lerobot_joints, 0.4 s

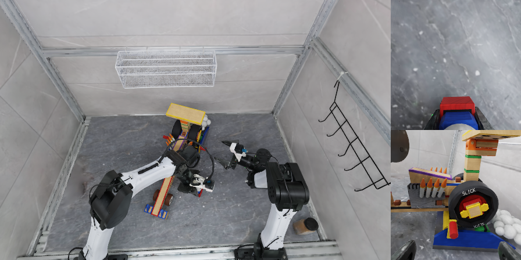R joints -4 114 40 78 -67 -9, 406 -181 145, 47 89 2, 86 -46 21, 82. L joints -46 122 95 -52 28 65, 255 -72 60, -22 -45 -86, -91 41 2, 31. Camera -67 -30 912, 61 -4 -79, -5 -100 2
{"right_j1.pos": -4.3, "right_j2.pos": 113.6, "right_j3.pos": 40.0, "right_j4.pos": 77.7, "right_j5.pos": -66.8, "right_j6.pos": -8.8, "right_grip.pos": 91, "left_j1.pos": -46.2, "left_j2.pos": 122.1, "left_j3.pos": 94.7, "left_j4.pos": -51.9, "left_j5.pos": 28.0, "left_j6.pos": 65.4, "left_grip.pos": 35}

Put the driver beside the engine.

{"right_j1.pos": -4.3, "right_j2.pos": 113.6, "right_j3.pos": 40.0, "right_j4.pos": 77.7, "right_j5.pos": -66.8, "right_j6.pos": -8.8, "right_grip.pos": 91, "left_j1.pos": -43.7, "left_j2.pos": 109.0, "left_j3.pos": 91.9, "left_j4.pos": -51.9, "left_j5.pos": 25.3, "left_j6.pos": 50.0, "left_grip.pos": 23}
